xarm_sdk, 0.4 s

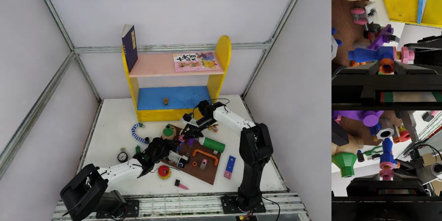R 302 -37 170, -29 83 -48, -95 -18 25, 28. L 265 -2 146, 56 -73 -40, 32 -25 91, 21. Camera -118 62 877, 65 -1 -76, -3 -100 -2
right.set_servo_cartesian([302.1, -37.0, 169.5, 152.5, 57.0, -102.7])
right.set_gripper_position(252)
left.set_servo_cartesian([264.8, -2.2, 146.4, 113.4, 5.3, 39.9])
left.set_gripper_position(196)

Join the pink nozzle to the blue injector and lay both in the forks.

right.set_servo_cartesian([298.9, -34.8, 158.9, 152.2, 56.9, -103.1])
right.set_gripper_position(142)
left.set_servo_cartesian([266.6, -3.3, 152.1, 112.1, 5.3, 39.8])
left.set_gripper_position(98)
